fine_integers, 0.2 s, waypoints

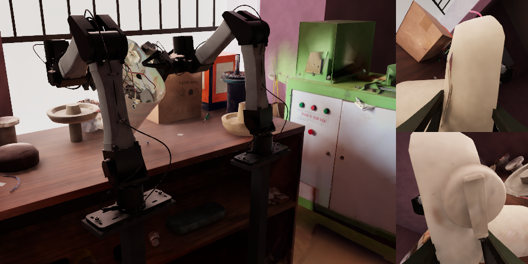R 365 -69 268, 8 100 -1, 63 -6 -77, 57. L 385 41 282, -1 -100 -1, -65 0 76, 62. Camera -697 708 488, 68 -66 -32, -70 -72 0
36518,-6861,26820,-15404,-4898,-5964,5687,38475,4090,28189,15072,-5619,5384,6155

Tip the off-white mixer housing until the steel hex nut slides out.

35884,-2351,26820,-15007,-5397,-4178,1808,37069,5031,27708,15262,-4962,4780,2162
